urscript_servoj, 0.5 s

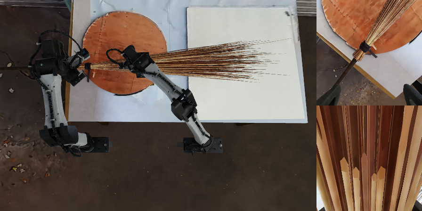R joints 44 138 128 -68 19 -51, 410 20 87, 37 -9 -92, 93 7 37, 76. L joints 10 93 97 -79 12 59, 334 322 229, 28 -17 -94, -76 -64 -11, 94. Camera 8 18 1278, 16 -6 -99, 0 -100 6
servoj([0.7619, 2.4032, 2.2296, -1.1801, 0.3302, -0.8921]) # right
rq_move(48) # right
servoj([0.1708, 1.6201, 1.6849, -1.3831, 0.2180, 1.0331]) # left
rq_move(1) # left

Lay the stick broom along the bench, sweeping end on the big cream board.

servoj([0.7633, 2.3764, 2.2290, -1.1807, 0.3456, -0.8927]) # right
rq_move(158) # right
rq_move(0) # left
